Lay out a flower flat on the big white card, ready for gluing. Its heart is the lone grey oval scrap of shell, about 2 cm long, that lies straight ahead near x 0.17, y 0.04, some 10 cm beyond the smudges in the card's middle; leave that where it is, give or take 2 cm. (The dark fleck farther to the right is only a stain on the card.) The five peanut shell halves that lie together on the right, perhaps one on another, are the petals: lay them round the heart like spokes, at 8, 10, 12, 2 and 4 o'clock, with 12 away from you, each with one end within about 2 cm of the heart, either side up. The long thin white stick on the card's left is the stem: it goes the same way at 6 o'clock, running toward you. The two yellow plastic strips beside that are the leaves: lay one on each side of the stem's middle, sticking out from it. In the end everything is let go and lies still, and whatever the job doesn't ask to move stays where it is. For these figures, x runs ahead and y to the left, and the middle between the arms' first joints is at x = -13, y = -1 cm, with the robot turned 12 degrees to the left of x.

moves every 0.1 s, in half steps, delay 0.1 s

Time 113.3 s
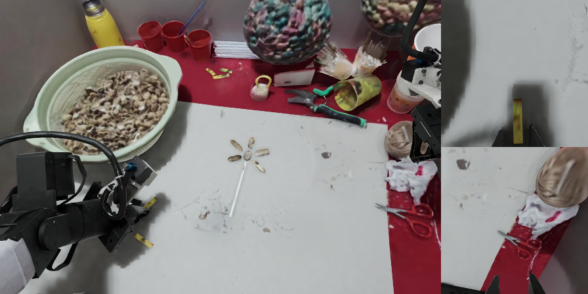C561 R575606303499600499597501524023 L459637294540581542571501430019

L500508497
L500508497
L499508496
L501508494
L501508494
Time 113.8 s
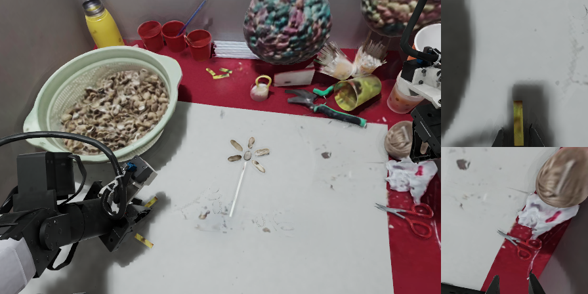C561 R575606303499600499597501524023 L459637294541581542571501430019

L499506496
L499506496
L499504496
L499504496
L499504496
L499504496
L499504496
L499504496
L499504496
L499504496
L499504496
L498504497
L499502498498498501486
L499502498498500501486
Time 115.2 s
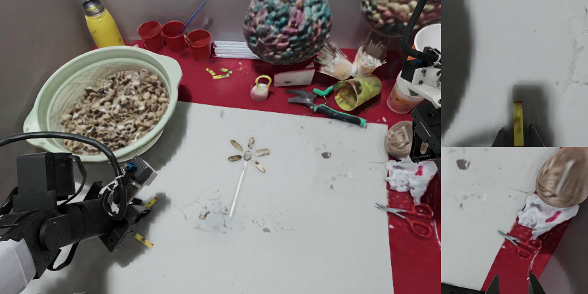C561 R575606303499600499597501524023 L459637294541581542571501430015

L500502497498500501495
L499502498
L498502497
L498502497
L501488504506498498505
L504472512515498497500
L504468512514500495500
L503458515514500495500
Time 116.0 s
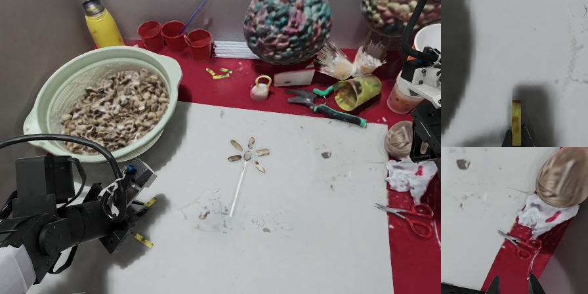C561 R575606303499600499597501524023 L459637294540580544571502430006

L509450513503500498500
L514442512496500501500
L509442526
L503446539512498499500
L501456536512498496500
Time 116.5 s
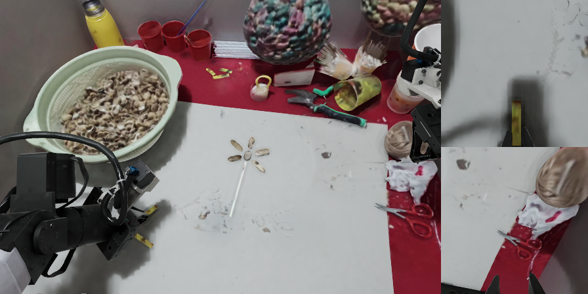C561 R575606303499600499597501524023 L460635290539584537571498429006

L504458534512498496500
L505458535514498495500
L505458535515498497500
L505466528512500496500
L506476518509502496500
